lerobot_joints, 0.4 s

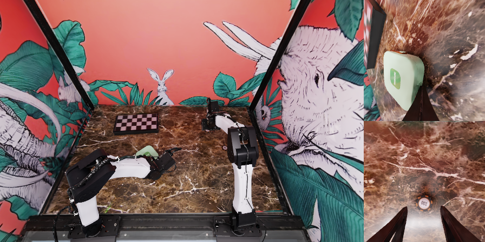R joints 9 128 97 -31 2 4, 532 -236 42, 45 2 -89, 4 -100 -1, 61. L joints -57 107 55 -23 -36 -2, 286 88 18, 57 20 -80, -54 -64 -54, 0. Camera -105 -49 869, 64 -2 -77, -1 -100 2
{"right_j1.pos": 8.9, "right_j2.pos": 128.3, "right_j3.pos": 96.7, "right_j4.pos": -30.7, "right_j5.pos": 2.0, "right_j6.pos": 4.4, "right_grip.pos": 67, "left_j1.pos": -56.6, "left_j2.pos": 107.4, "left_j3.pos": 54.8, "left_j4.pos": -23.1, "left_j5.pos": -36.0, "left_j6.pos": -2.5, "left_grip.pos": 0}

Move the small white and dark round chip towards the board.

{"right_j1.pos": 9.0, "right_j2.pos": 131.7, "right_j3.pos": 96.7, "right_j4.pos": -29.2, "right_j5.pos": 2.6, "right_j6.pos": 5.1, "right_grip.pos": 68, "left_j1.pos": -56.6, "left_j2.pos": 107.4, "left_j3.pos": 54.8, "left_j4.pos": -23.1, "left_j5.pos": -36.0, "left_j6.pos": -2.5, "left_grip.pos": 0}
